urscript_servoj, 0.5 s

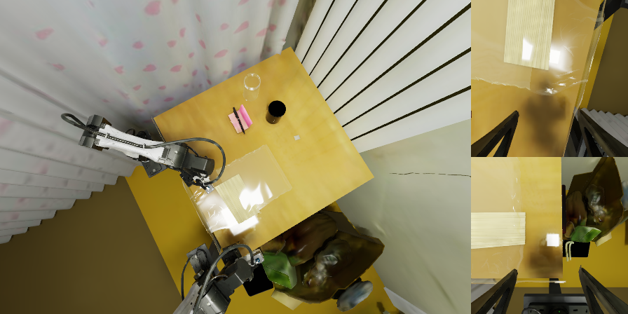R joints 13 48 46 -60 6 12, 202 -280 151, 47 0 -88, -1 -100 -1, 87. L joints -45 86 66 -56 11 35, 202 72 123, 5 -30 -95, -99 -17 0, 84. Camera 295 -54 1004, 8 14 -99, 87 -49 0
servoj([0.2288, 0.8433, 0.8040, -1.0559, 0.1123, 0.2164]) # right
rq_move(12) # right
servoj([-0.7792, 1.4938, 1.1511, -0.9815, 0.1857, 0.6047]) # left
rq_move(20) # left

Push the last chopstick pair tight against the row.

rq_move(9) # right
servoj([-0.6935, 1.3683, 1.0820, -1.0299, 0.2278, 0.6844]) # left
rq_move(0) # left
